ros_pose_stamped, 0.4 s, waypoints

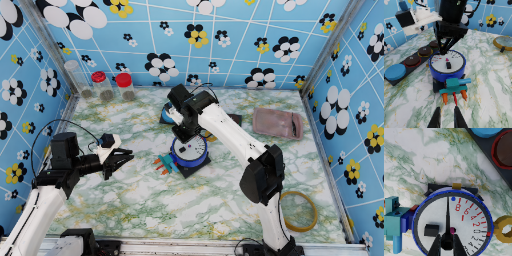R 362 -1 159, 19 17 -97, 68 -74 0, 14. L 253 171 215, 44 -84 -33, -89 -46 0, 15. Camera -93 -31 884, 56 1 -83, 2 -100 1
right_pose: {position: {x: 0.3624, y: -0.0013, z: 0.1592}, orientation: {x: -0.924, y: -0.359, z: -0.119, w: 0.047}}
right_gripper: {position: 0.0138}
left_pose: {position: {x: 0.2535, y: 0.1715, z: 0.2155}, orientation: {x: 0.697, y: -0.423, z: 0.496, w: 0.299}}
left_gripper: {position: 0.0152}

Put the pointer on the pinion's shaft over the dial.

right_pose: {position: {x: 0.3542, y: -0.0159, z: 0.1453}, orientation: {x: -0.929, y: -0.359, z: -0.081, w: 0.031}}
right_gripper: {position: 0.0000}
left_pose: {position: {x: 0.2529, y: 0.1714, z: 0.2158}, orientation: {x: 0.696, y: -0.423, z: 0.495, w: 0.302}}
